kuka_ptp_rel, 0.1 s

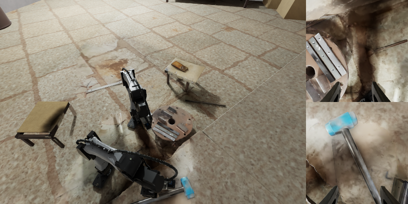R joints -7 91 99 -72 -8 -16, 366 -249 261, 44 9 -89, 19 -98 0, 61. L joints -48 69 76 -78 -7 2, 177 66 228, 31 -15 -94, -73 -67 -14, 47. Camera 404 -410 1038, -24 62 -74, 93 36 0

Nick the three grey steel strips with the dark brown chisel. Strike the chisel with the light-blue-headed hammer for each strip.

R: PTP_REL {A1 0.18, A2 0.96, A3 0.24, A4 0.59, A5 -0.41, A6 -0.67}
R: GRIP(60.2)
L: PTP_REL {A1 -2.07, A2 1.42, A3 -0.60, A4 1.11, A5 0.39, A6 1.34}
L: GRIP(46.0)
